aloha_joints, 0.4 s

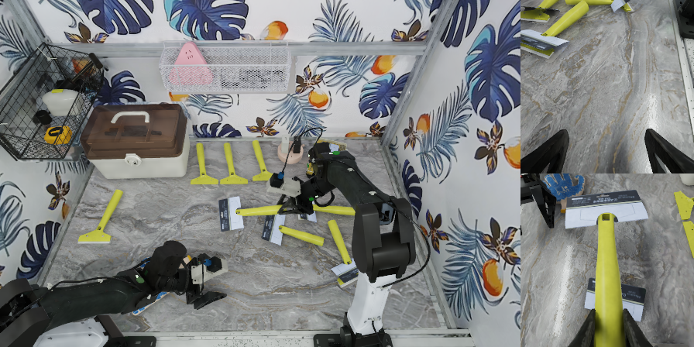R joints 9 108 85 -63 -44 -78, 344 -130 130, -6 70 -71, 100 1 -8, 27. L joints -44 71 17 13 27 21, 160 44 51, 17 -79 -59, -98 -21 1, 77. Camera -128 -61 883, 62 -1 -78, -1 -100 0
[-0.771, 1.238, 0.293, 0.230, 0.467, 0.368, 0.84, 0.159, 1.881, 1.492, -1.097, -0.767, -1.357, 0.29]

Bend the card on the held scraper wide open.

[-0.771, 1.238, 0.293, 0.230, 0.467, 0.368, 0.85, 0.106, 1.626, 1.264, -1.106, -0.729, -1.435, 0.00]
